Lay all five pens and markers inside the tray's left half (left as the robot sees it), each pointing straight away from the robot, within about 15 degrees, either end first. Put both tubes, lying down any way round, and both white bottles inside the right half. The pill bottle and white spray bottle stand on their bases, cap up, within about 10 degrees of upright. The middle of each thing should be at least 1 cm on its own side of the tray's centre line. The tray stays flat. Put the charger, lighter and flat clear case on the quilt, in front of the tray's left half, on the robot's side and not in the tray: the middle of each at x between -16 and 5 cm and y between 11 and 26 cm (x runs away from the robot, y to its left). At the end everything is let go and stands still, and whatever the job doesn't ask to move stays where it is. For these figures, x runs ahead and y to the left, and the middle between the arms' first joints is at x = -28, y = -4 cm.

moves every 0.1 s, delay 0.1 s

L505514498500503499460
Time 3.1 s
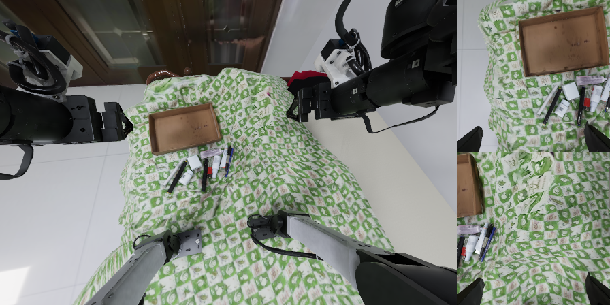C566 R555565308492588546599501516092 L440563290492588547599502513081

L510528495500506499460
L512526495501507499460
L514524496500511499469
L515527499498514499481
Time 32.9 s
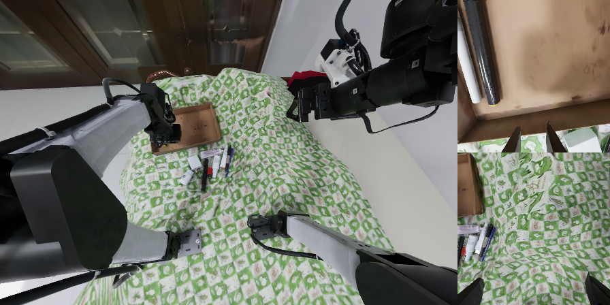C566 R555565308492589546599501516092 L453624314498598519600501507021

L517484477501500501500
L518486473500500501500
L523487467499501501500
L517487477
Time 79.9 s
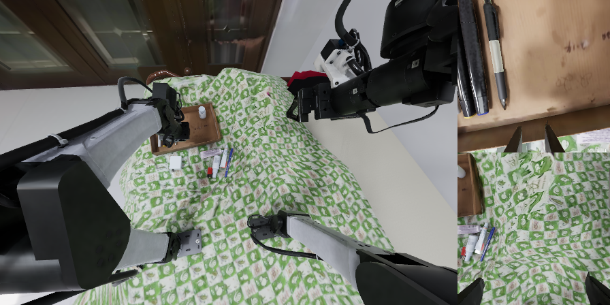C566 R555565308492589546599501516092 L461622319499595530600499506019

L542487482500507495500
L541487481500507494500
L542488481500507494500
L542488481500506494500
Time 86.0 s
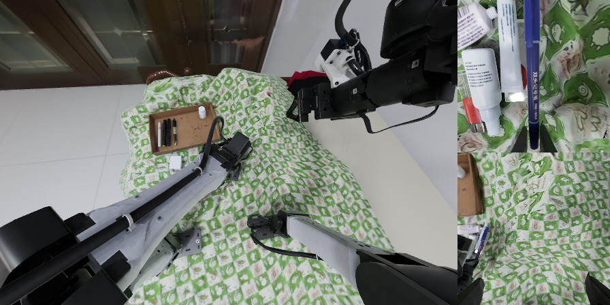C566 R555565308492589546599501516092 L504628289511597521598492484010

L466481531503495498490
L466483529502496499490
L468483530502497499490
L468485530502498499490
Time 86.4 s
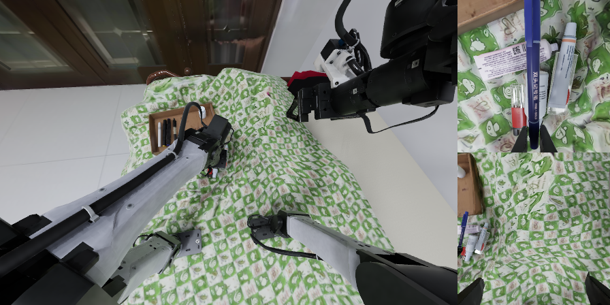C566 R555565308492589546599501516092 L491625298507597523600494495010

L467488529502498499490
L467488529502498499490
L467487529502498499490
L479488521
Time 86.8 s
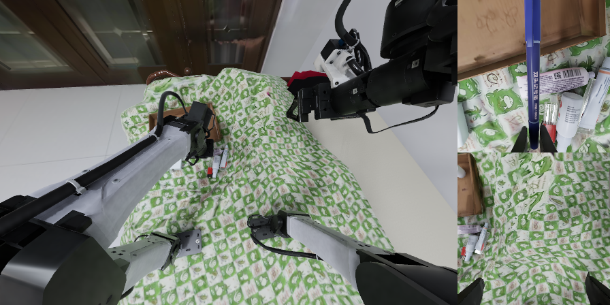C566 R555565308492589546599501516092 L479624306504597524600496502010

L479489521502500499490
L475489523502499499490
L466489529502497499490
L463491528502496499490
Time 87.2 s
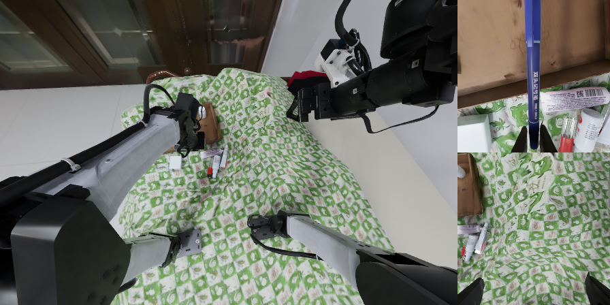C566 R555565308492589546599501516092 L470623312501597524600497507010

L463493527501496499490
L463494525501496499490
L466503525501496499490
L469511523501496499490
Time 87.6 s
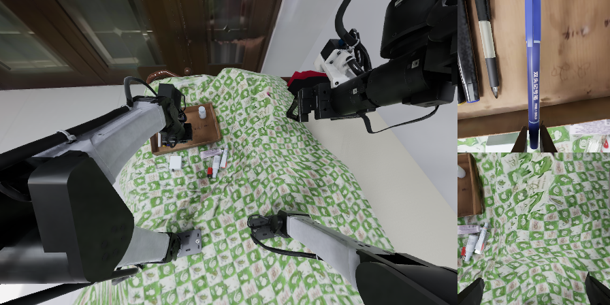C566 R555565308492589546599501516092 L458624319498597523599499515010

L474513520501497498490
L485515515502499499490
L494512513504500500490
L501512509503501501490
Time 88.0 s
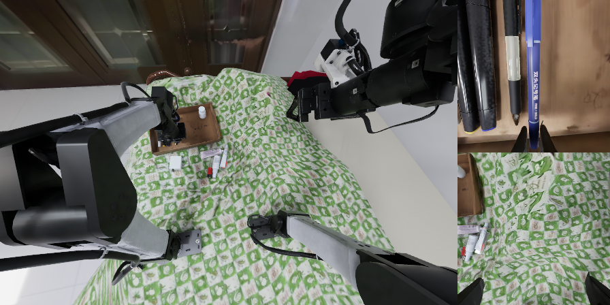C566 R555565308492589546599501516092 L452631324497597524598499519010

L502516500
L502517498
L502512498499501501490
L502509499
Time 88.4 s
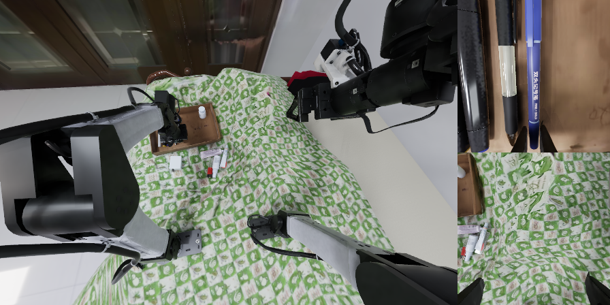C566 R555565308492589546599501516092 L452636324496597524598500518010

L501508499
L500509498
L500510497
L500511496
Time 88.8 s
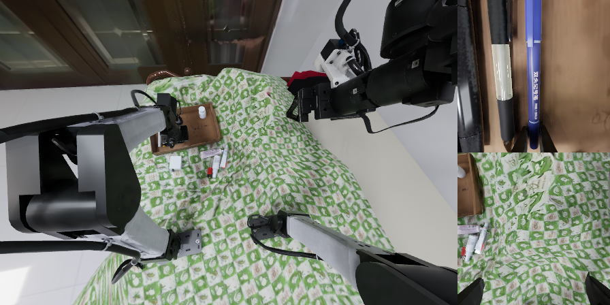C566 R555565308492589546599501516092 L452637325495597525598500518010

L500511496
L500511496
L500511496
L500511496
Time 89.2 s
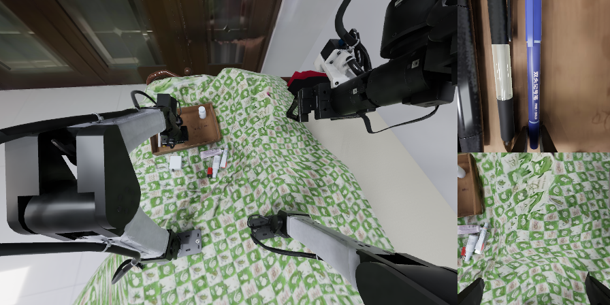C566 R555565308492589546599501516092 L452637325495597526598500518010

L500511496
L500511496
L500510496
L500511496
L500496504502500500514
L500481512506500501506
L501465511506501500500
L503451510506502498500
L514440507506506496500
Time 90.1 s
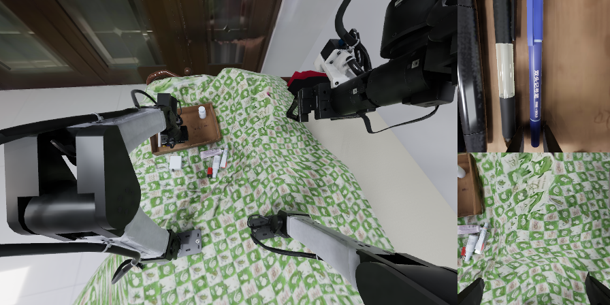C566 R555565308492589546599501516092 L452635323494597523598502518016

L527434505507509494500
L538450498505511494500
L543467493503511494500
L541480488500509494500
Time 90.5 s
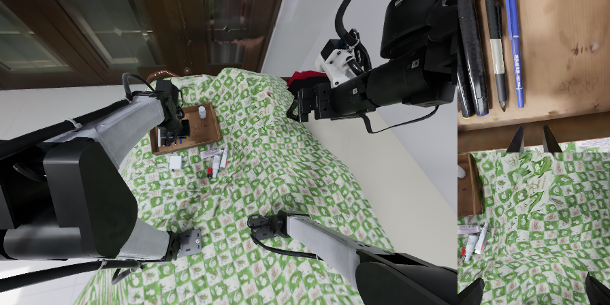C566 R555565308492589546599501516092 L461623321498597523599500510016

L541483486500508494500
L542482486500507494500
L542483484500507495500
L543482486500507494500
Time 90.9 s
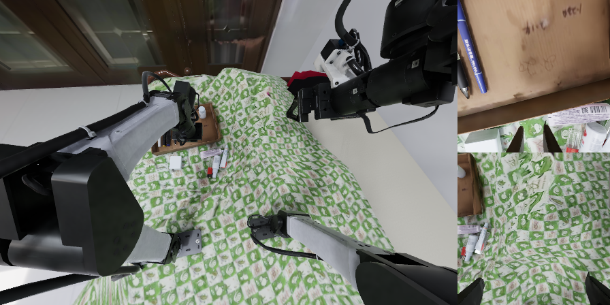C566 R555565308492589546599501516092 L474622317502598519600498500016

L544481488501507494500
L541480491501506494500
L541484490500506494500
L541488489499505494500
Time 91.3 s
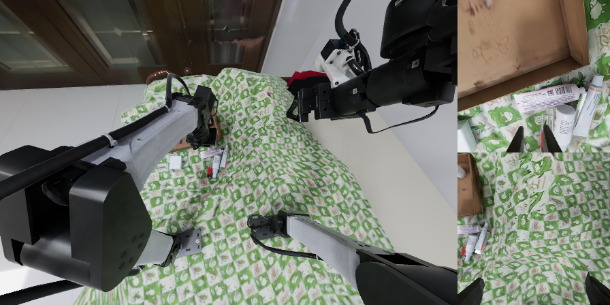C566 R555565308492589546599501516092 L487622312505599515600497492016

L541491489498505494500
L541496488497506495500
L539500489496505495500
L536503490496505495500
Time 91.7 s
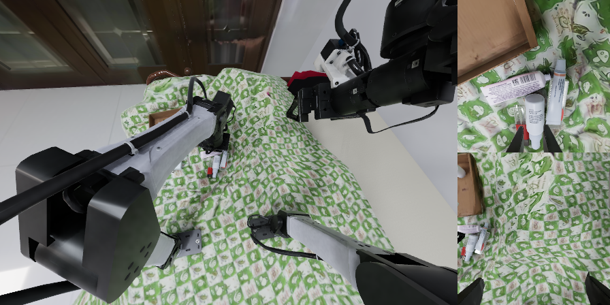C566 R555565308492589546599501516092 L499623307507599511599495484016

L527500494497503495500
L516502501499501496500
L509505506500500497500
L507508508501499498500
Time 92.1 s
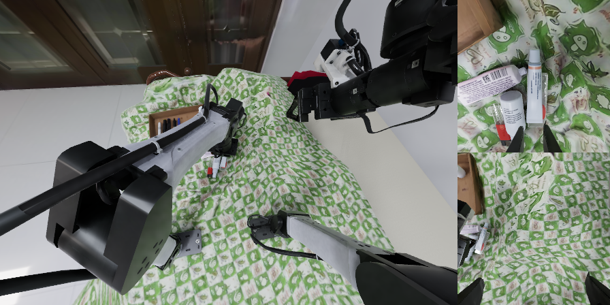C566 R555565308492589546599501516092 L504626305508599508598494481016

L505508506
L504507504
L502508502500500500500
L501510500
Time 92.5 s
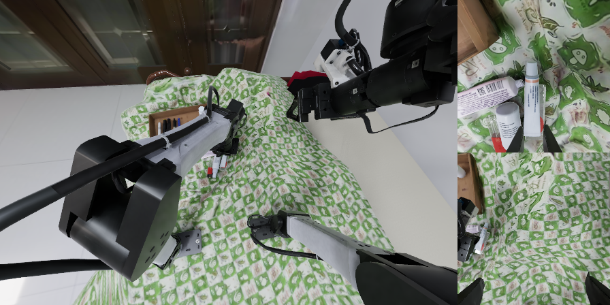C566 R555565308492589546599501516092 L505628307509599510598493482016

L500510500
L500510500
L500506501
L500504500
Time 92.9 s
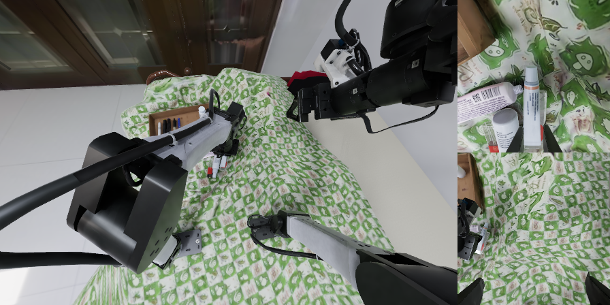C566 R555565308492589546599501516092 L505631307508599510598493482016

hold
hold
hold
L500507500500500500511
L501511501500500500511
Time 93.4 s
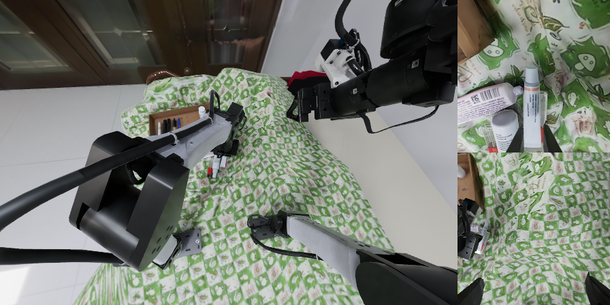C566 R555565308492589546599501516092 L505632308509599510598493482021

L500513500499500501506
L500512500
L501510500
L501509500
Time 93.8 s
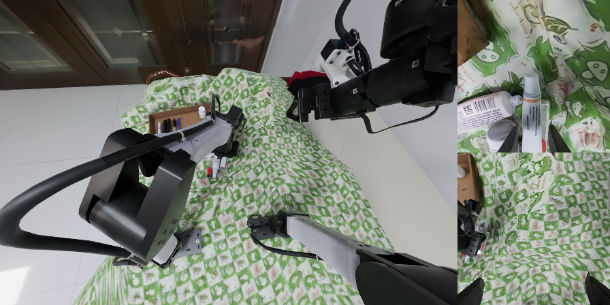C566 R555565308492589546599501516092 L505636308508599510598494482026

L501509500
L501509500
L500506499
L500503499
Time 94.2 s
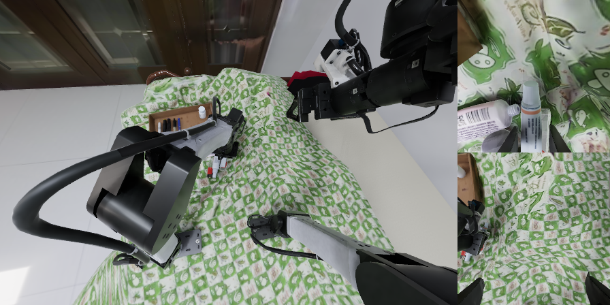C566 R555565308492589546599501516092 L506639308508599510598494482026

L500501498
hold
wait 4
L500501499500500500485
L501500500500500500485
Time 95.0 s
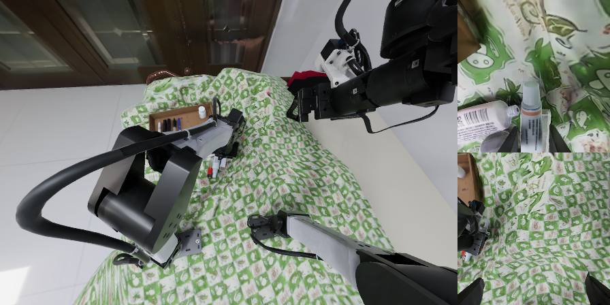C566 R555565308492589546599501516092 L506639308507599510598494482019

L504492505502500498492
L506483510505500497493
L506467509505502497493
L506452509505503497493
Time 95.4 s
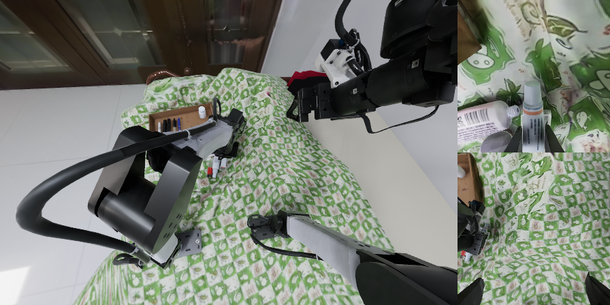C566 R555565308492589546599501516092 L506638308507599509598495482018

L501443513506510497490
L498439520509518496490
L492452523508524497504
L486466525505526498500
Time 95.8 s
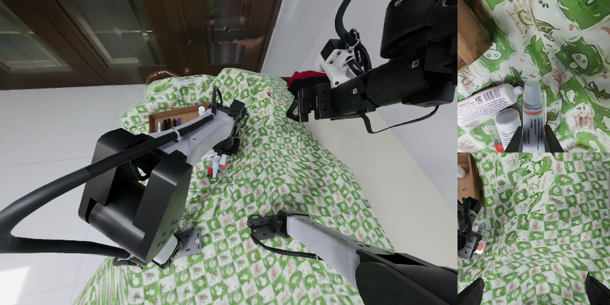C566 R555565308492589546599501516092 L505627309506599508595496470018

L480475527504527499500
L480482528504528499500
L479489527503529500500
L478491526503530500500
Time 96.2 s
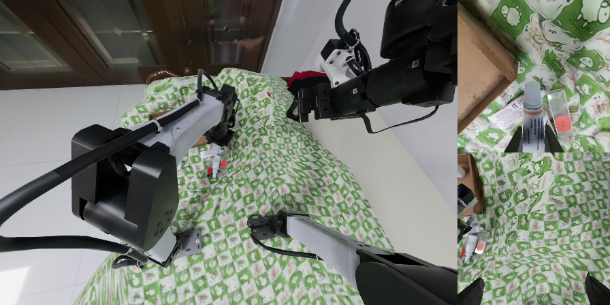C566 R555565308492589546599501516092 L497623316506599508586499449018

L478490526503530499500
L477490526504530499500
L477491526504530499500
L477493525504531499500
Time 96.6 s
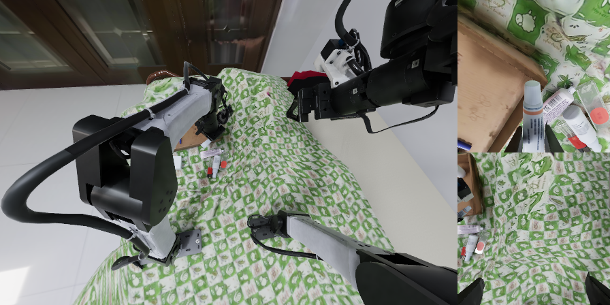C566 R555565308492589546599501516092 L489623323506600507569501428018

L477496524504531499500
L477498524504530499500
L483508519504530498500
L489516514504530498500
